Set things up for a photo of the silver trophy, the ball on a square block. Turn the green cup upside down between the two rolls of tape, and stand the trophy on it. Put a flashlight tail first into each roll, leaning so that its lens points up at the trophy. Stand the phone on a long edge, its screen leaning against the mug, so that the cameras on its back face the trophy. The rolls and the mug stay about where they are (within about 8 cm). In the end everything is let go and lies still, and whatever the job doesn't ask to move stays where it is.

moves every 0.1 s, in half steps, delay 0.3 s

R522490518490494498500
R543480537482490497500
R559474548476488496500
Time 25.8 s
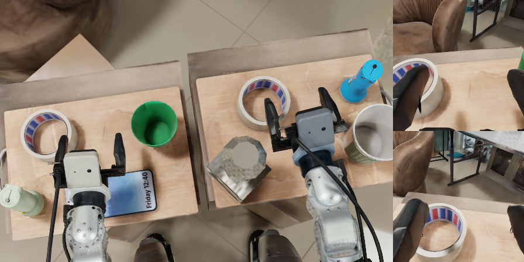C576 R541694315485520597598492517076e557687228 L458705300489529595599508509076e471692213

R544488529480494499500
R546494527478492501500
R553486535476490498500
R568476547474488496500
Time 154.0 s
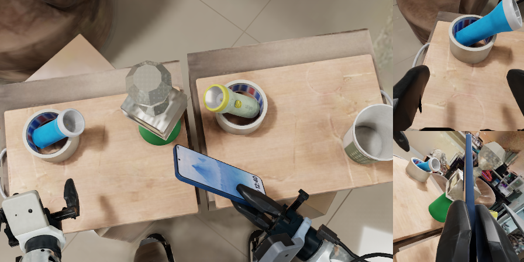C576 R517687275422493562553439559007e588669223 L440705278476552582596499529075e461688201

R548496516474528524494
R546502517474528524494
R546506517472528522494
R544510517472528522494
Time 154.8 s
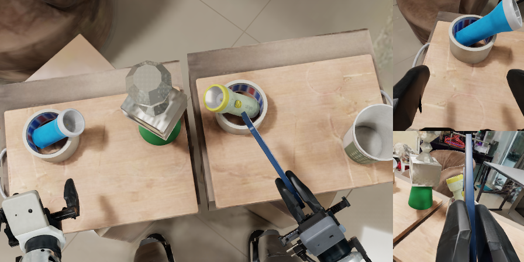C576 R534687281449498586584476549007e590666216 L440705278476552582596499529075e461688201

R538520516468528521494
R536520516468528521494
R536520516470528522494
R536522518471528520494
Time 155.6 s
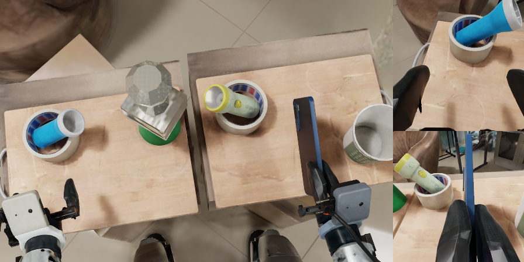C576 R549695288483525595598513514007e590666215 L440705278476552582596499529075e461688201

R518506513486514512494
R515504508491510509494
R513504508491508507494
R513502508491510507494
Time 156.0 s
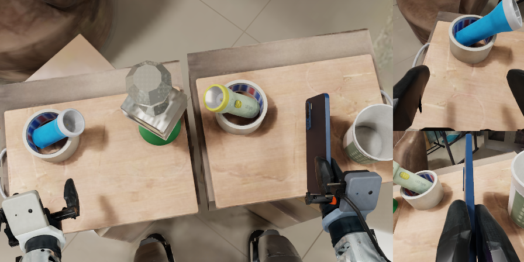C576 R552697290491535593598521501007e590666217 L440705278476552582596499529075e461688201

R515504510491510507494
R511502508493506503494
R509500505495504503494
R509498505498504502494
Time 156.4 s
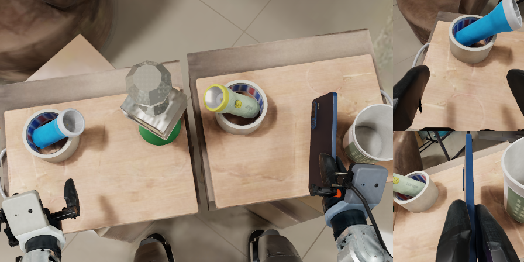C576 R554699291495542591596526493007e590666218 L440705278476552582596499529075e461688201

R507496505
R505496505
R503494505
R503494505
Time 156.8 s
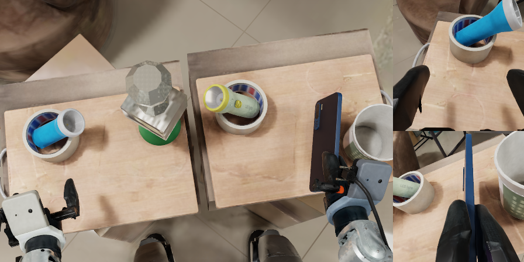C576 R556700291497545589595528489007e590667219 L440705278476552582596499529075e461688201

R501494504
R501494504
R501494504
R501494504
R501494504
R501494504
R502494502
R502494502
R502496502
R500496502
R502496502
R502496502
R502496502
R502496502
R502496502
R502496502
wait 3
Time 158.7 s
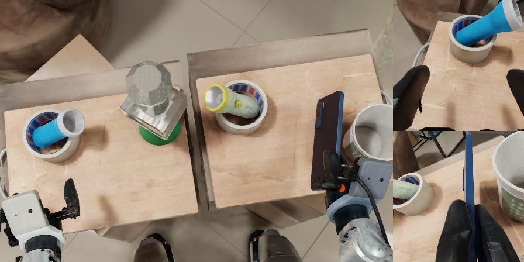C576 R556699292498545589595529488007e590667219 L440705278476552582596499529075e461688201

hold
hold
R509512497
R517524497
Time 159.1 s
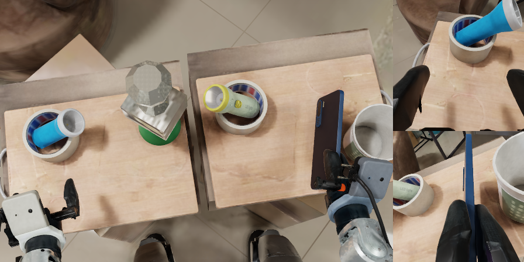C576 R556699292497545590595528489007e590666219 L440705278476552582596499529075e461688201

R523530497
R518524499
R512518498
R508516499500504502494
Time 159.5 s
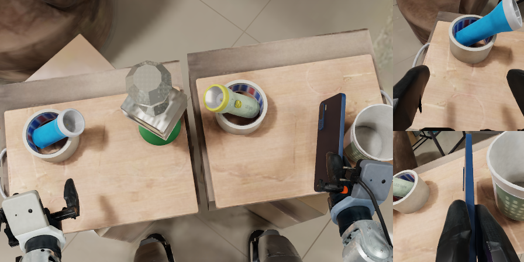C576 R558702291497545589596527489007e590666218 L440705278476552582596499529075e461688201

R506516499
R504516499
R502510500
R502510498
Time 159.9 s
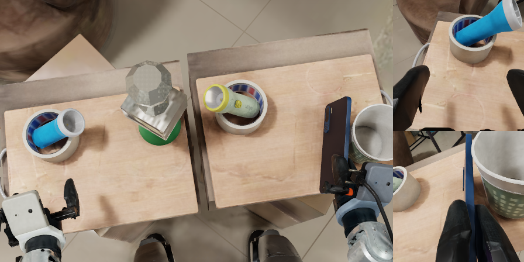C576 R561705291498545589596526488007e590667216 L440705278476552582596499529075e461688201

R502512498
R500512498
R500510498
R498506498
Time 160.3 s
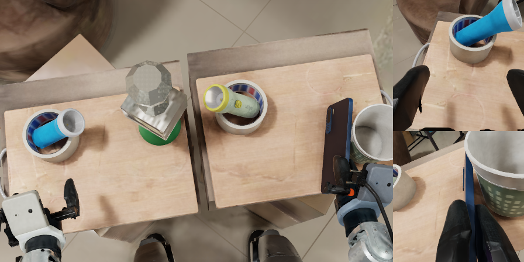C576 R562707291499545589596526488007e589667216 L440705278476552582596499529075e461688201

hold
hold
hold
hold
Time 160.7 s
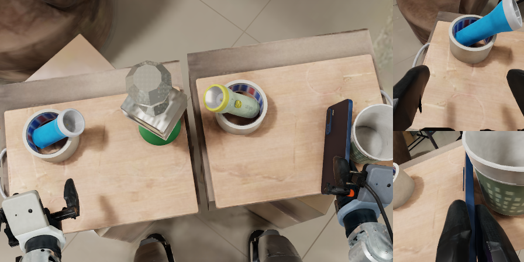C576 R562708291498545589596526488007e589668216 L440705278476552582596499529075e461688201

hold
hold
hold
R500502500500500502520
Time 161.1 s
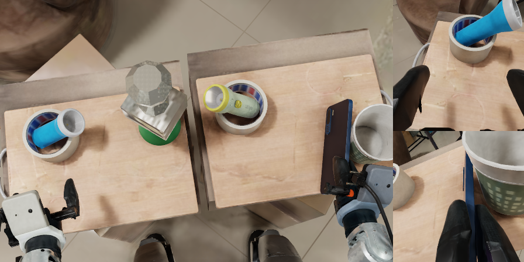C576 R562708291499545589595527488007e589668216 L440705278476552582596499529075e461688201

R500502500500500502520
R500502500500500500514
hold
hold
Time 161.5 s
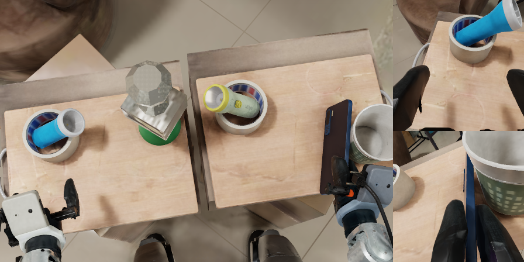C576 R562708291499544590595528488018e589668216 L440705278476552582596499529075e461688201

hold
hold
R501466480
R500428462
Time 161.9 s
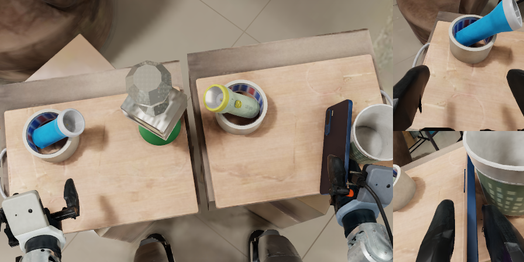C576 R562708291498544590595528488025e589668216 L440705278476552582596499529075e461688201

R496412461
R492416474
R494440485
R495458491
R496478497
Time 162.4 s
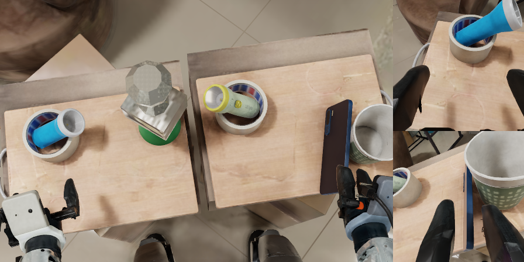C576 R563700286500545589596526487025e592661212 L440705278476552582596499529075e461688201

R498490500
hold
hold
hold
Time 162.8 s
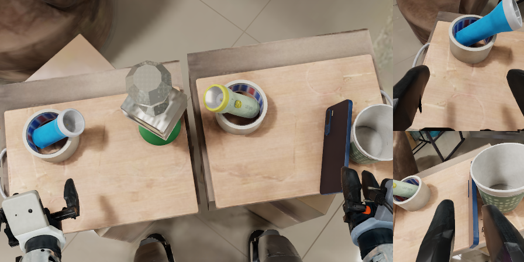C576 R562692284499544590595528487025e594656211 L440705278476552582596499529075e461688201

hold
hold
hold
hold
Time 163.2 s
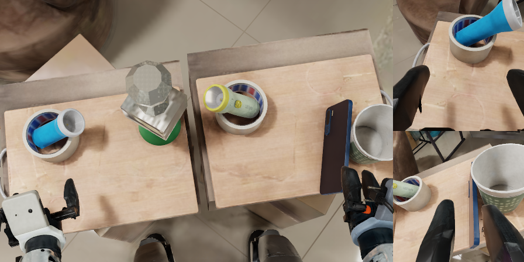C576 R562691284499544590595528488025e595655211 L440705278476552582596499529075e461688201

hold
hold
hold
hold
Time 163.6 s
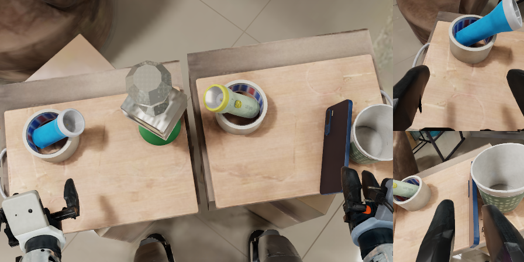C576 R562692284499544590595528487025e595655211 L440705278476552582596499529075e461688201

hold
hold
hold
hold
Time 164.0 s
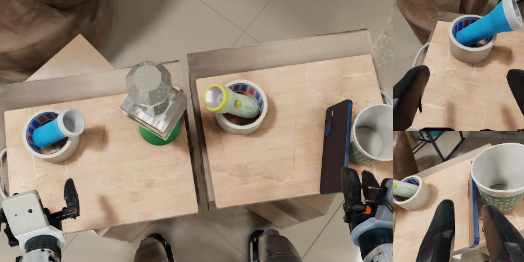C576 R562692284499544590595528487025e595655211 L440705278476552582596499529075e461688201

hold
hold
hold
hold
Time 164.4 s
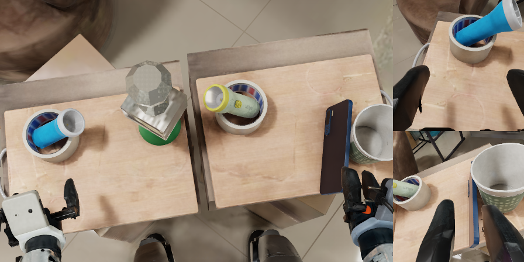C576 R562692284499544590595528487025e595655211 L440705278476552582596499529075e461688201

done
